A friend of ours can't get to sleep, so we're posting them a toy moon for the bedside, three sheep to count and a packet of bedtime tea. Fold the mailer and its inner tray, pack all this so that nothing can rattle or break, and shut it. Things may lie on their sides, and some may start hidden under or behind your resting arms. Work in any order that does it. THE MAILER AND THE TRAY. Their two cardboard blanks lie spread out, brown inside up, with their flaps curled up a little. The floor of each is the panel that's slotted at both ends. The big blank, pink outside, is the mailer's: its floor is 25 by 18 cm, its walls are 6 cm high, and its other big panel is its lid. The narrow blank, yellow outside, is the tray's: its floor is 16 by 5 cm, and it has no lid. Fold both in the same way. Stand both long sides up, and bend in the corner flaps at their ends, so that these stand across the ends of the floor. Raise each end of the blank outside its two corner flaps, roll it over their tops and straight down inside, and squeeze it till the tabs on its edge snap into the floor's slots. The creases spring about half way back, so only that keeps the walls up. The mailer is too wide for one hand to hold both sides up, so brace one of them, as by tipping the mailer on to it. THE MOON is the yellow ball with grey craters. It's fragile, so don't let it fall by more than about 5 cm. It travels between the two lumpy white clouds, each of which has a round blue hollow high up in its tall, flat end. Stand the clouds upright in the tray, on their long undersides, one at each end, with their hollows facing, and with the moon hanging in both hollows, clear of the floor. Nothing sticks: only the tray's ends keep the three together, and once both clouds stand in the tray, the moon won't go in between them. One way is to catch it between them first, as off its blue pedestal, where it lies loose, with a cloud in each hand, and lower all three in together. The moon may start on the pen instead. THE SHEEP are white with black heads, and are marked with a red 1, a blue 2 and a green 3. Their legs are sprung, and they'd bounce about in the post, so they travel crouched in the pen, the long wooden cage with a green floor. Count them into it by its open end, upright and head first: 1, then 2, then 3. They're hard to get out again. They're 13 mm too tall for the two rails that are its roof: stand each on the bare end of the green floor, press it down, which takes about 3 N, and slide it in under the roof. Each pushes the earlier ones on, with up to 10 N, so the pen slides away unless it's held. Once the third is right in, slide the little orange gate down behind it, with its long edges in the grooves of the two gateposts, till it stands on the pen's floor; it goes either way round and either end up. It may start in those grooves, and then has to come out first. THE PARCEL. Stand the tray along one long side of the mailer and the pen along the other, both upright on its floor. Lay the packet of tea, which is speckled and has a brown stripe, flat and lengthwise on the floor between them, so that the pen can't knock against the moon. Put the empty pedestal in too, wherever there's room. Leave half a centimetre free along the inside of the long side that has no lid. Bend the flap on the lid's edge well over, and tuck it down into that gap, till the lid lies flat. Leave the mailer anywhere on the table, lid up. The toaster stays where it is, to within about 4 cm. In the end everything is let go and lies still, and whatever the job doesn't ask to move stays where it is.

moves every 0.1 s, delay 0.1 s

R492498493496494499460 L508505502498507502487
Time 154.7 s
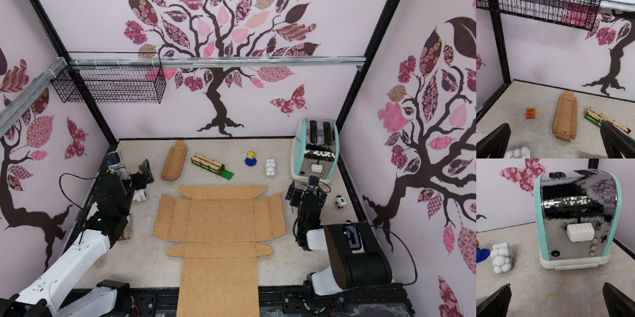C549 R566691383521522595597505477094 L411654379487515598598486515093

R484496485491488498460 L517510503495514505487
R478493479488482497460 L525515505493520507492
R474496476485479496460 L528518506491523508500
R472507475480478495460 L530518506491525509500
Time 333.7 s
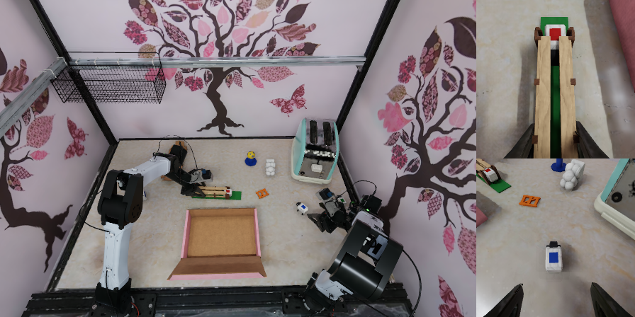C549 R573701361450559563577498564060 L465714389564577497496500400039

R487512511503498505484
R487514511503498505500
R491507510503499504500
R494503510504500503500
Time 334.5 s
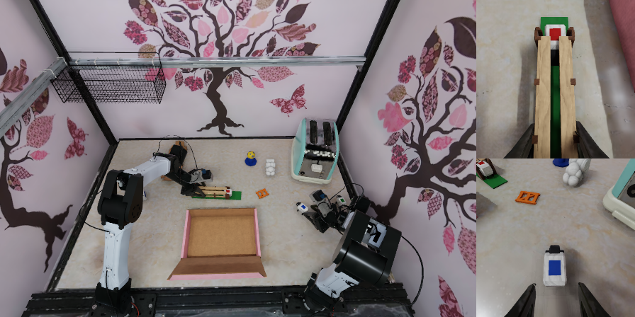C549 R569710365448558563576499565044 L465714389564577497496500400039

R495502505502500503500
R494504505501500503500
R494504504
R496501504
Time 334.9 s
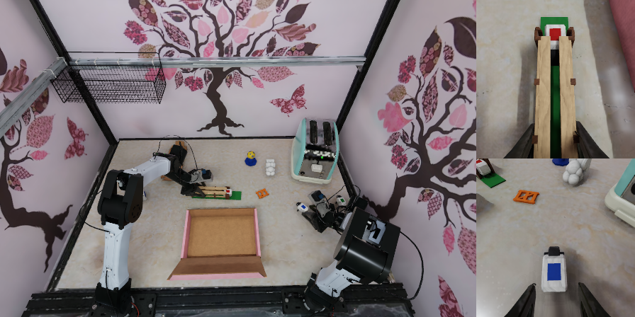C549 R568712366447557563576499565044 L465714389564577497496500400039

R497499502
R497498501
R496497501
R496497500
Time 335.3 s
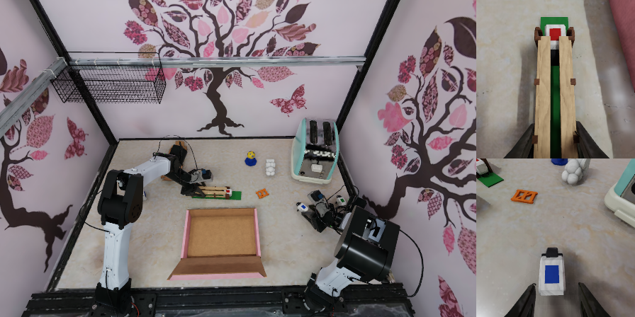C549 R568712366448557564577498564044 L465714389564577497496500400039

R496497500
R496498500
R496498500
R496498500
R496498500
R496498500
R496498500
R496498500
R497498500
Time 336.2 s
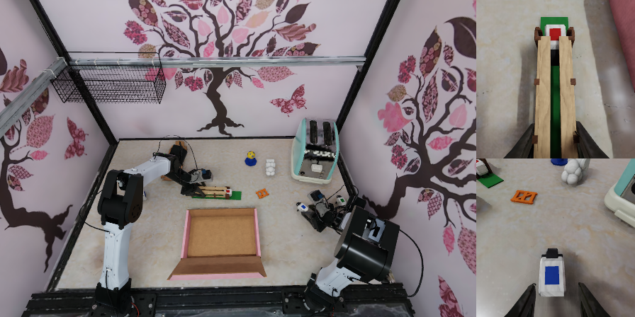C549 R568712367448557564577499564044 L465714389564577497496500400039

R497498500
R497497500
R497497500
R497497500
R497497500
R497497500
R497497500
R498497500
R498498500
R499498500
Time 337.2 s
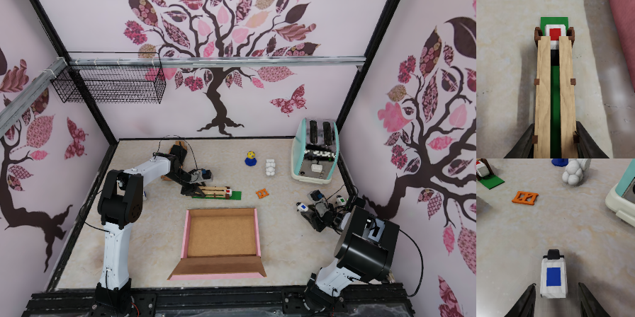C549 R568712367447556563577500564044 L465714389564577497496500400039

hold
hold
R499499500501499500466
R499499500501500500466
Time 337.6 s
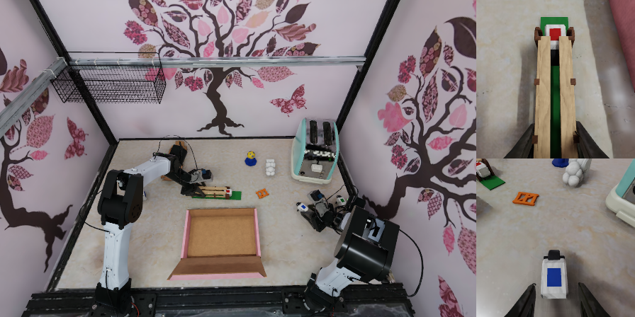C549 R567712367447556563577500564028 L465714389564577497496500400039

R500499500501500500478
R500499500501500500487
R500499500500500500488
R500499500500500500488
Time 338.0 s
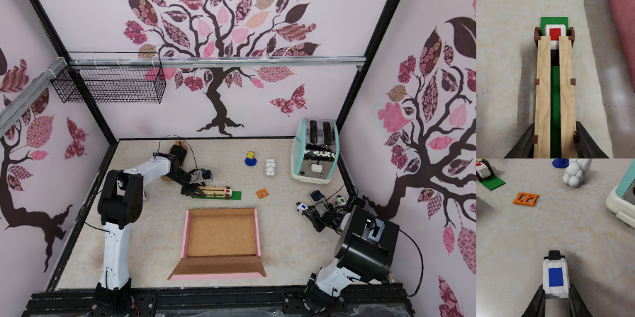C549 R567712367447556564577500564024 L465714389564577497496500400039

hold
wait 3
R497477497
R495455495
R486445499501496500490
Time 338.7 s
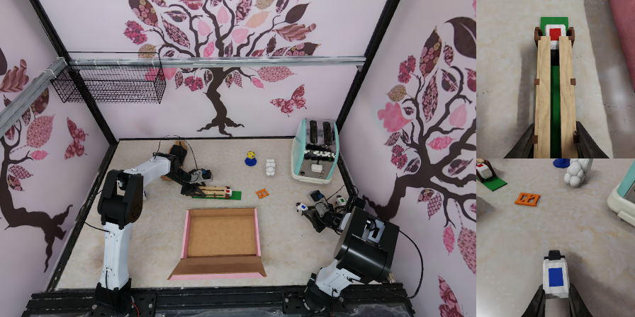C549 R566708365446556563576501564024 L465714389564577497496500400039

R478448504501493500490
R466474506497489502490
R460493508495486503490
R464500511496487501490
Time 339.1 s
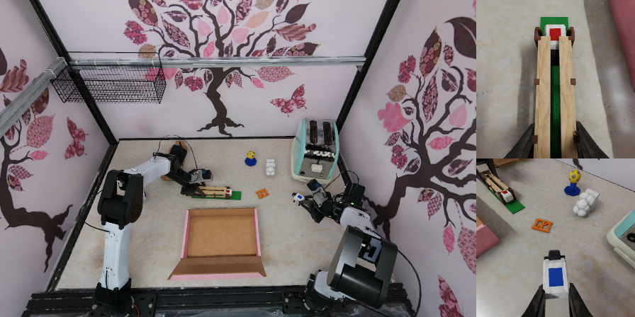C549 R555695368438555556566499575024 L465714389564577497496500400039

R466501516498487500490
R467500519500487499490
R469499521501487499490
R468499523502487499490
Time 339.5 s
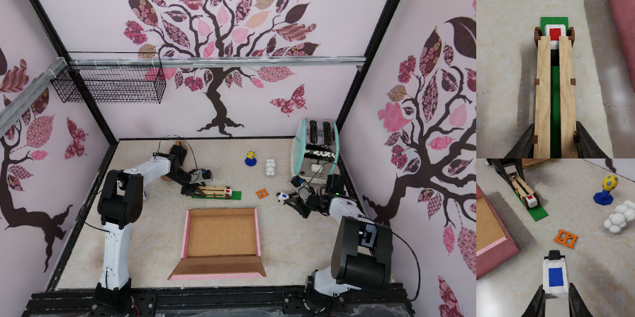C549 R543696371429556544554502584024 L465714389564577497496500400039

R467499524503487499490
R467499523504487499490
R466498523504486499490
R465498523504485499490
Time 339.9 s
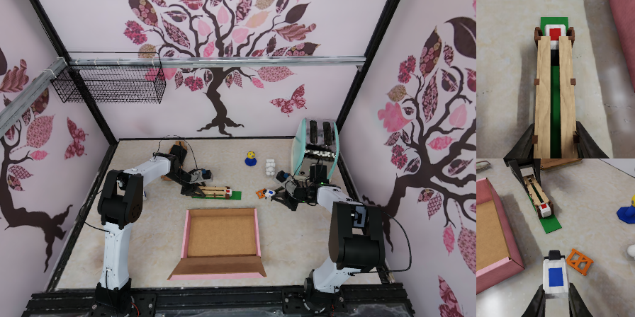C549 R530697377423556531539502592024 L465714389564577497496500400039

R466498522504485499490
R464500519502485500490
R463502517501484500490
R465502516501484500490
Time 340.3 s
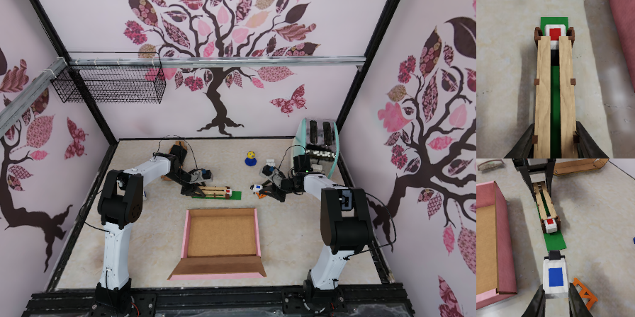C549 R519698383420556520525501597024 L465714389564577497496500400039

R465504514501483500490
R469506511501484500490
R478506507501487500490
R487512503500492500490
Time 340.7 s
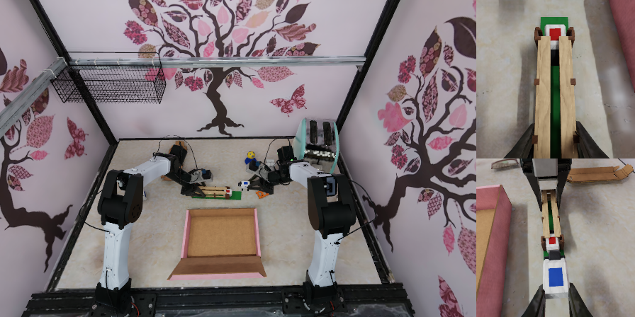C549 R508699388418556507508500600024 L465714389564577497496500400039

R493515501500496501490
R495517503
R495514503
R497514502
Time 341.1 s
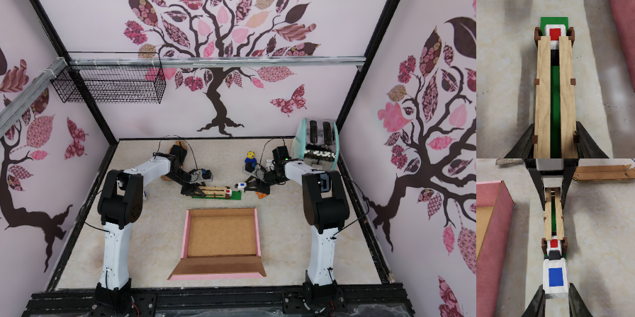C549 R507703388417556505506500600024 L465714389564577497496500400039

R498514501
R499515501
R499516501
R499515501
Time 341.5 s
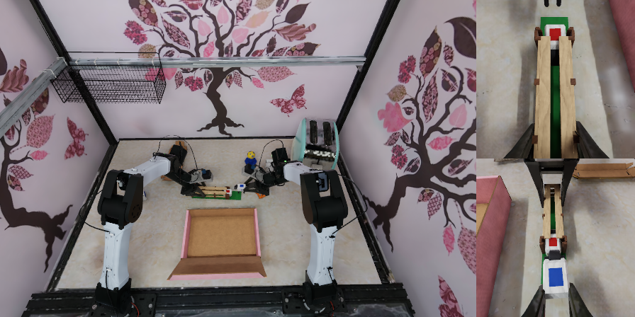C549 R506706388417556505506499600023 L465714389564577497496500400039

R499515501
R499512500
R499510500
R499507500
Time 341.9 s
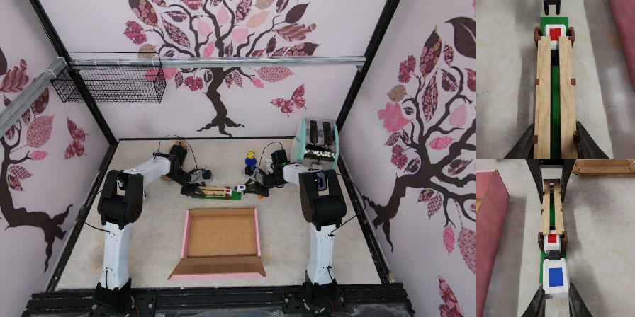C549 R506707388417556506506499600023 L465714389564577497496500400039

R499506500
R499507499
R499506499
R499506499
R499506499
R499506499
R499507499
R499506499
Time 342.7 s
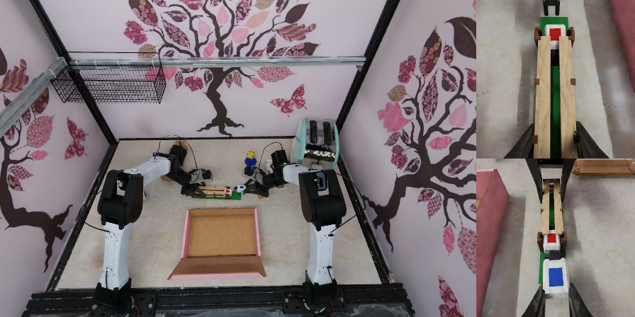C549 R506708388417556505506499600023 L465714389564577497496500400039

R500504499
hold
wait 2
R500506498500501500490
R500510497
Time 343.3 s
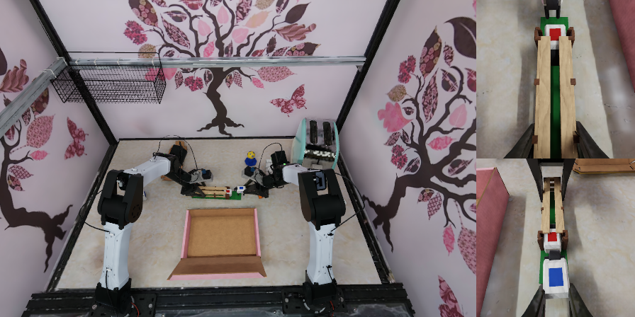C549 R506710388417555505506500600023 L465714389564577497496500400039

R501513497499502499490
R501513499499503498490
R502514501499503498490
R503517500498503496490
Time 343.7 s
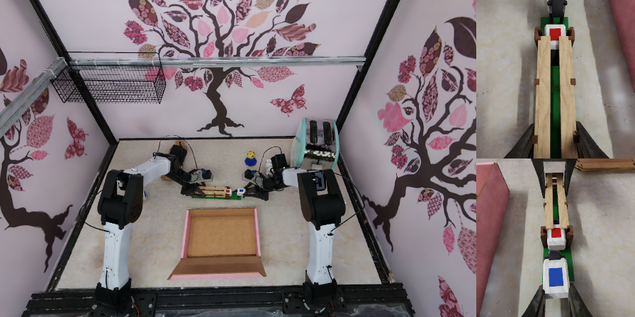C549 R506712387416555506507499600023 L465714389564577497496500400039

R503518499497502496490
R503515500497502496490
R504516499497502495490
R505517499497502495490
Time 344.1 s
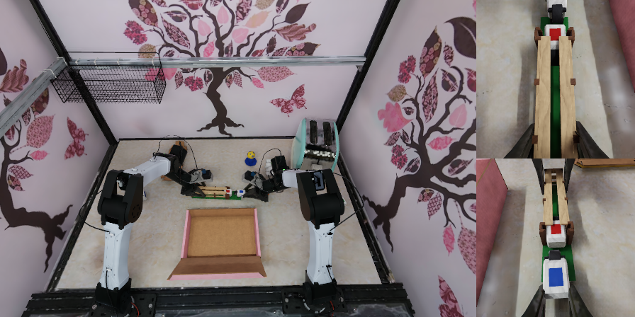C549 R506714387416555506507500600023 L465714389564577497496500400039

R505519498496503494490
R505520498496503494490
R505518498496503494490
R505516498496503494490
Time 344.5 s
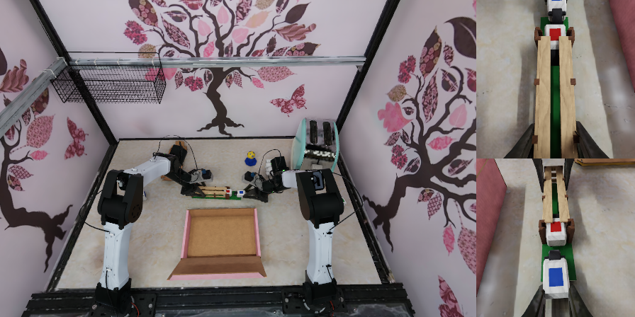C549 R506715387416555506507500600023 L465714389564577497496500400039

R505515498497502494490
R505515498497502494490
R505515498497502494490
R505515498497502494490
R505515498497502494490
R505514498497502494490
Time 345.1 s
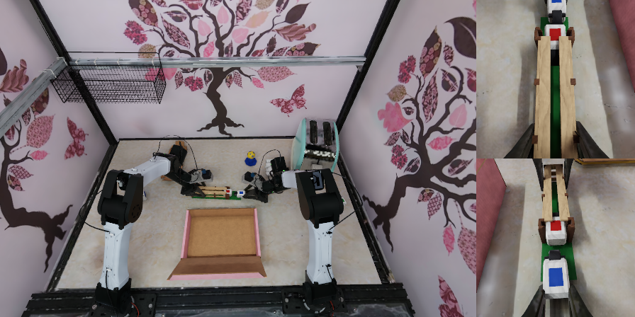C549 R506715387417555506507500600023 L465714389564577497496500400039

R505512499497502495490
R505511499497502495490
R503510500498502495490
R502509503499502495490 L500500498
R500508505500502496490 L500501498499500500490
R499507507500502496490 L500501497
R494506506500502496490 L501500496
R490506505500502496490 L502500497
